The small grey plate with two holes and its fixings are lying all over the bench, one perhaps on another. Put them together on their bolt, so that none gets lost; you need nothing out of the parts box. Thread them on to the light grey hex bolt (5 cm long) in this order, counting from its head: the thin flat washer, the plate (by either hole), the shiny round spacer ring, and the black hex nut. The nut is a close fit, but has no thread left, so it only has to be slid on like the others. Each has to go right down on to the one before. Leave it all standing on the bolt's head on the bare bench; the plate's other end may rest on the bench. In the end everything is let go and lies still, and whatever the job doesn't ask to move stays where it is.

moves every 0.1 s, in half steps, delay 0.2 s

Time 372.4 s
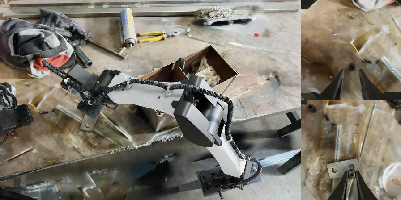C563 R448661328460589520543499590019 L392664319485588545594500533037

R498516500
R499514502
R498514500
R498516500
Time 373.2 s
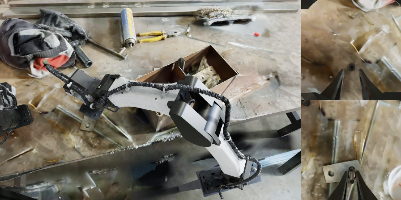C563 R448666328460589520543499590019 L392664319485588545594500533037

R498510500
R498508500
R498506500
R500504500
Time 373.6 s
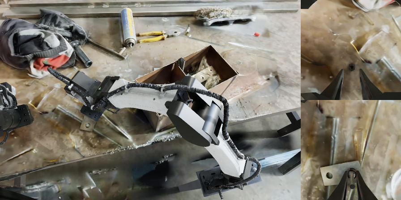C563 R448668328460589520543499590019 L392664319485588545594500533037

hold
hold
hold
L500512500
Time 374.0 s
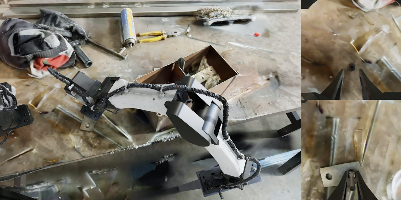C563 R448668328459589520543499590019 L392664319485588545594500533037

L500522502
L500526502
L499526502
L499524502
L500526500
L501528498
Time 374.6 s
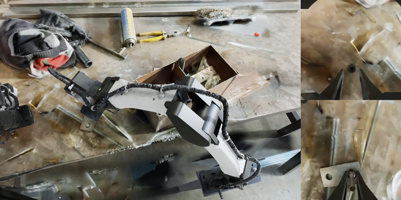C563 R448668328459589520543499590019 L392667319485589544594500533037

L500526498
L500522498
L500520500
L501516498
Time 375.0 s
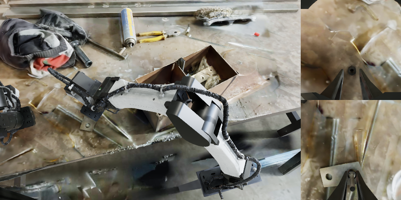C563 R448668328459589520543499590019 L392669319485589544594500533037

L501512498
L501510496
L501510496
L501510496
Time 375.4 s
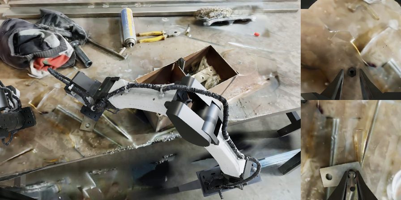C563 R448668328459589520543499590019 L391670320485589544594500533037

L501510496
L501508496
L500504500
hold
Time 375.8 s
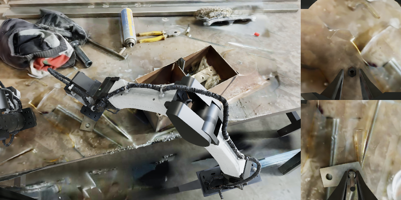C563 R448668328459589520543499590019 L392671319485588544594500533037

hold
hold
hold
hold
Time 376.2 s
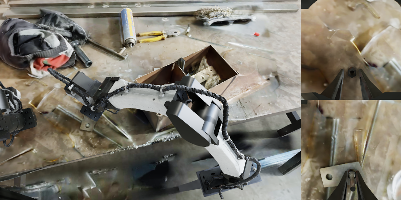C563 R448668328459589520543499590019 L392671319485588545594500533037

R502502500500498500515 L500502498498500500495
R500502500500498500515 L500502498498500500495
R500500502500498500510 L500502498500500500492
R501498504 L500500498500500500492
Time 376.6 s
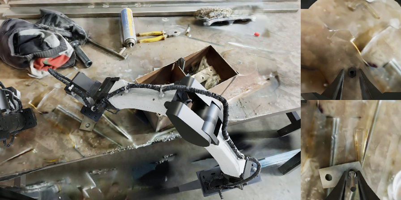C563 R448669328459589520543500590028 L392671319484588545594500533034

R501498504 L500500498500500500492
R501498504 L500500500500500500492
R501498506 L500498500500500500492
R501498504 L500498500500500500492
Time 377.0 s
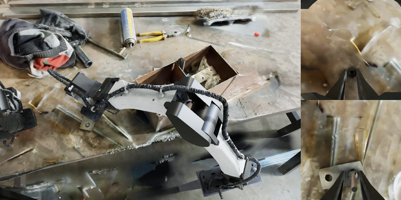C563 R448669327459589519542500591033 L392672319485588545594500533023

R501498504 L500500500500500500492
R501498504 L500498500500500500495
R501498504 L500498500500500500495
R505462503 L508466500500504500506
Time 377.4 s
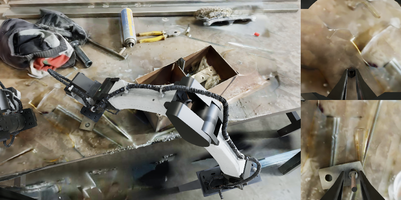C563 R448669327459589519542500591033 L392672319485588545594500533019

R508426500 L517432502500506500500
R518388508500504500500 L546402503500518500500
R521348518503506503500 L571374512502526500500
R513356520504506509500 L562400508502524500500
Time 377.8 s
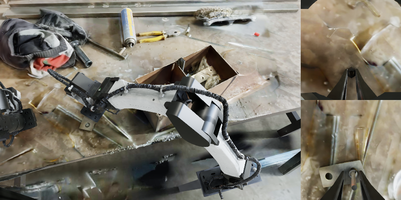C563 R449668327462591518542500591033 L392670319485589544595500532019

R517358537508510515500 L563428497496524499500
R528374549508514515500 L566452484492524500500
R537384559507518513500 L579448487492526500500
R524396550508514515500 L565444495498522500500
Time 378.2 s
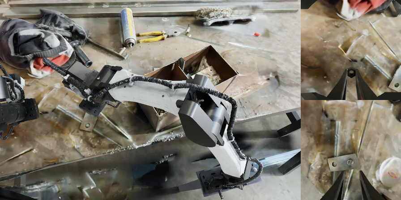C563 R452657328464592518544500590033 L402657322490587548598499521019

R526394556510516516500 L560438500502520501500
R531394560510516518500 L564442499502522501500
R538390571510520518500 L578440500500526502500
R529394563512516518500 L564446499502520501500
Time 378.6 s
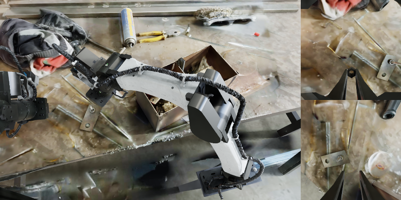C563 R458653335467592520550500587033 L413653323496588547600499509019

R530398565513516520500 L562446500502520501500
R534402566513516520500 L565452497500520500500
R542404572512518518500 L578448500500524500500
R533410560512516516500 L564454501502518500500
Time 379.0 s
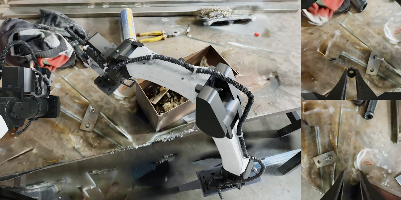C563 R465649344467592523557500582033 L424650324502589546600499496019

R536414563514516515500 L557470499500516500500
R537414567514516517500 L557486499496516501500
R543414576516518517500 L568490502496518501500
R531414562516514517500 L552490504498514500500
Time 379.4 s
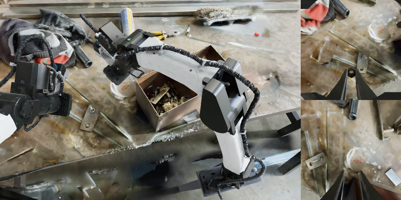C563 R472647353469591526564500577033 L435645325508588548599499484019

R530420565518514516500 L536498506498508500500
R523426562519512518500 L523504511500504500500
R521428563519512518500 L524508515502504500500
R514430558519510518500 L521502518
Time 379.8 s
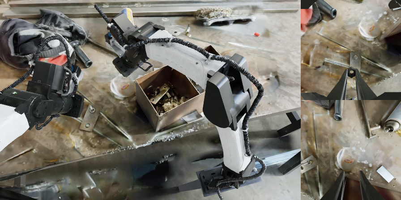C563 R479647361472591529570500571033 L444647325512589545597499475019

R507440556518508516500 L517496519506502499500
R495448547518504516500 L510496516
R487454542518504516500 L506498515
R485460543518502516500 L505496513
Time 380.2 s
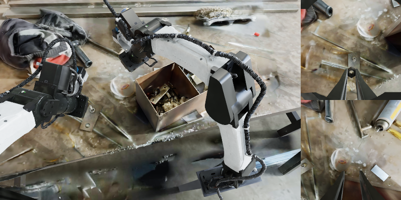C563 R484647366472591531574500567033 L446650326513589544596499474019

R489466542516502515500 L505496511
R490470537515502511500 L504494509
R489478533513502509500 L504494507
R487484530511500510500 L503494505
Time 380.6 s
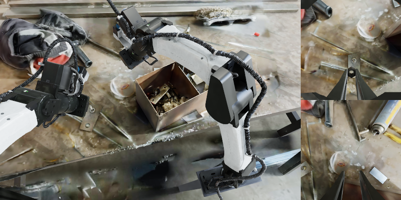C563 R483645369470589534575500566033 L446651327513589544596499474019

R485490530511500510500 L503496505
R484490528510500508500 L503496505
R488490526510500508500 L503496503
R489486523510500508500 L503494503
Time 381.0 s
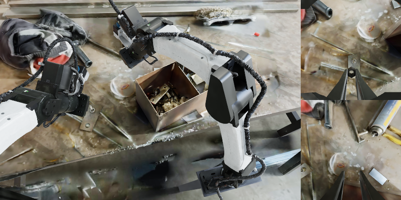C563 R483645370470589535575500566033 L447651327513589545596499474019

R489482523510500508500 L503494503
R491484523510500508500 L503494503
R491484523508500506500 L501494504
R491484521508500506500 L501494504
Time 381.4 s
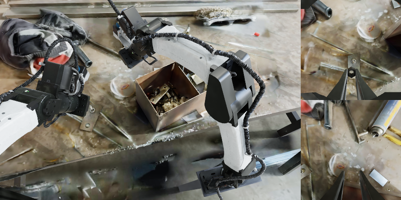C563 R483646371469588535575500566033 L447651327513589544596499473019

R491484521508500506500 L501494504
R491482521508500506500 L501494504
R493482520508500508500 L501494504
R493482520508500506500 L501494504
R491482521508500506500 L501494504
R491482521508500506500 L501494504
R493482520510500506500 L501494504
R491480521510500508500 L501494504
R491480521508500508500 L499494504
R493480522510500508500 L499494504
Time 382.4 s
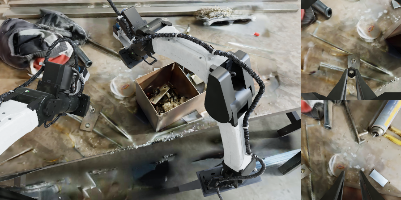C563 R483646371469588535575500566033 L447651327513589545596499474019

R493480520508500506500 L499496502
R493482520508500506500
R493482520508500506500
R493480520508500506500
R493480520508500506500
R493482520508500506500
R493480520508500506500
R493480520508500506500
R493480520508500506500 L502508501
R493480520508500506500 L507516502500502502500
R493480520508500506500 L507516502
R493480520508500506500 L508522500
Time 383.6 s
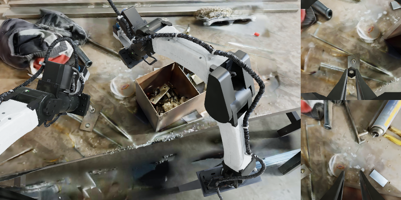C563 R483646371469588535575500566033 L447650328513588545596499474019

R490480519508500506500 L506524499
R489482515508500506500 L505528497500502500500
R490488509505500505500 L505532495
R493492504 L502538491
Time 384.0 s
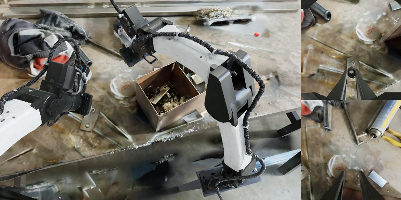C563 R483645372468587537575499566033 L449651329513588546596500473019

R495494503 L502536489
R496494501 L501532487494502501500
R496494501 L499528488
R496494501 L499526486
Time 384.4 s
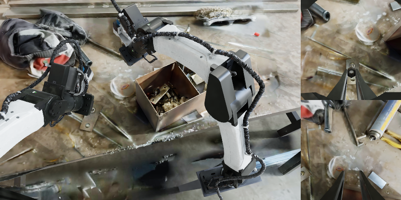C563 R482645373468587538575499566033 L449653330514587547596500472019

R496494501 L499526486
R496494501 L498524484
R496494501 L498526484
R496494501 L498526484494502501500
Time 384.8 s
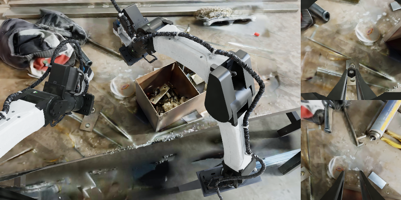C563 R482645373468587538575499566033 L449653330514587547596500472019

R496494501 L498526484494502501500
R496494501 L498526484494502501500
R496494501 L498526482494502501500
R498496500 L498526482494502501500
R498496500 L499520486494502501500
R498496500 L500512492
R498496499 L500512492
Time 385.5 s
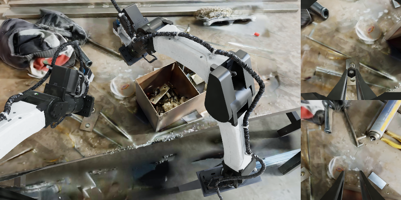C563 R482645373467586538575499566033 L449655329513587547596500472019

R498496499 L500512492
R498496499 L500512492
L500512492
R498496499 L500512492
R498496500 L500512492
L501510494
L501504496
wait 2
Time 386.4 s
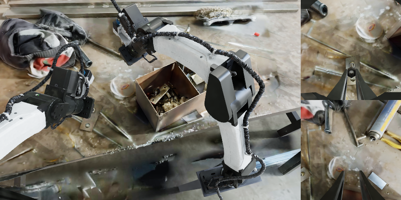C563 R482645373467586538575499566033 L449656328513588545596500472019

hold
hold
hold
hold
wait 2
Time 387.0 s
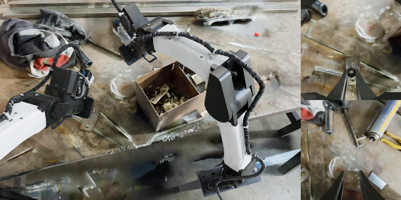C563 R482644374467586539575499566033 L449657328513588545596500472019

L502504500
L502506500
L502506500
L502504501
hold
L501500504
hold
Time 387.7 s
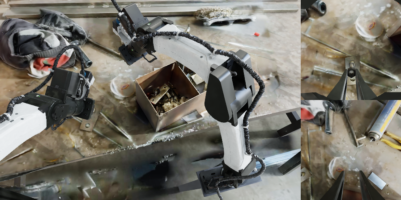C563 R482644374467586539575499566033 L449657328513588545596500472019

hold
L501500504499488494500
L501500506497478488500
L501502504497480488500
L503500503498484490500
L501498504499490494500
L501498504499492494500
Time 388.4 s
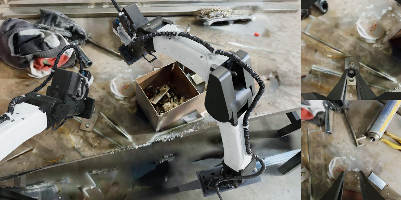C563 R482644374467586539575499566033 L449658328513588545597497477019

L501498504499494496500
L501498504499494496500
L501498504499494496500
L501498504499494496500
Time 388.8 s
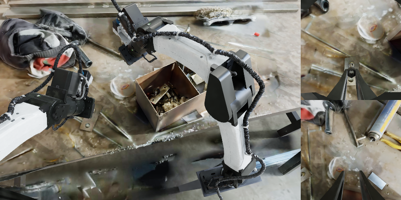C563 R482644374467586539575499566033 L449658328513588545598496479019

L501498504
L501496504
L501496504
L501496504
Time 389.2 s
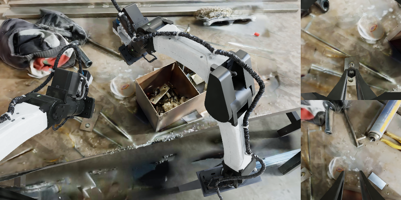C563 R482644374467586539575499566034 L449658328513588545598496479019

L501496504
L501496504
L501496504
L501496504
L501496504
L501494504
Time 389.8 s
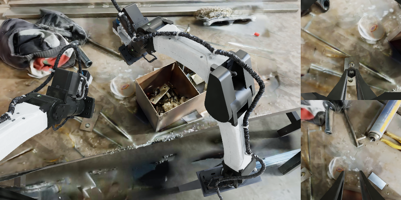C563 R482644374467586539575499566034 L449658328513588545598495481019

L501494504
L501494504
L501494504
L501494504
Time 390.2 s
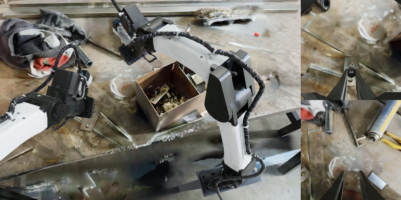C563 R482644374467586539575499566034 L449658328513588545598495481019

L501494504
L500496502
hold
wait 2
L499500496502512508500
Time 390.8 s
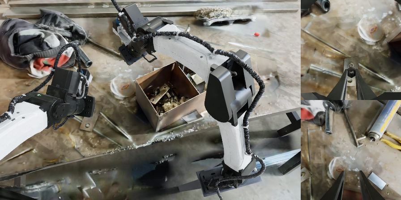C563 R482644374467586539575499566034 L449658329514588545598494481019

L499500494503522514500
L499500496503522514500
L499500496502516510500
L499500496501510506500
L499500496501508506500
L497500495501506504500
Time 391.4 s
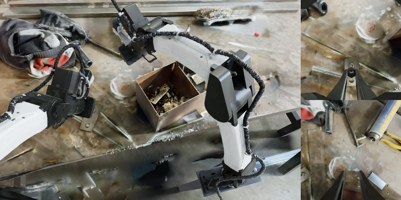C563 R482644374467586539575500566034 L449658329514588545597498475019

L497500497501506504500
L499500496501506504500
L499500496501506504500
L499500496
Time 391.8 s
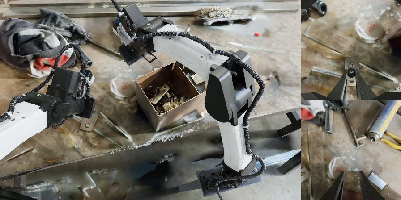C563 R482644374467586539575500566034 L449658329514588545597498474019

L499500496
L497500495
L497500495
L499500494
L499500496
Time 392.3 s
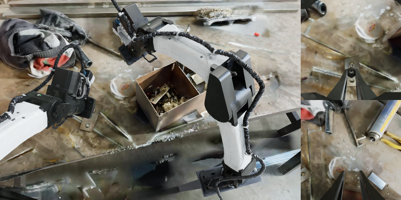C563 R482644374467586539575500566034 L449658329514588545596499473019

L497500497
L497500497
L499500494
L499500494
L497500497
L499500496
L497500497
L497500497
L497500495
L499500494
L499500496
L499500494501506504500
L499500494501510506500
L499500494501510506500
L499500494501508506500
L499500494501504504500
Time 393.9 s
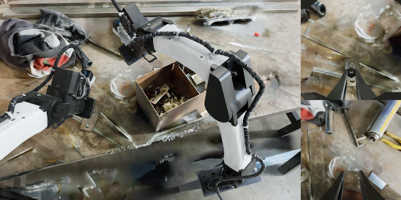C563 R482644374467586539575500566034 L449658329514588545596500471019

L499500494
L499500494
L499500494
L499500494
L499500494
L499500494
L499500494
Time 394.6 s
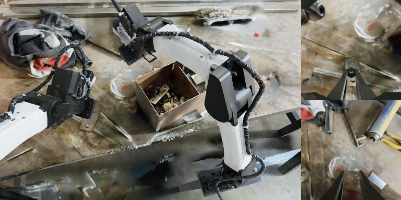C563 R482644374467586539575500566034 L450658329514588545595501469019

L499500494
L499500494
L499498496
L498496499
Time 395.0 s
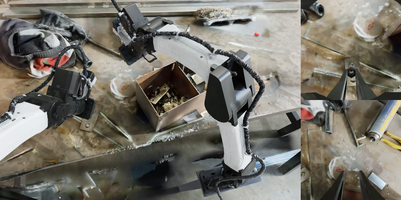C563 R482644373467586539575500566034 L450658328514588545595501468019

L498496500
hold
hold
hold
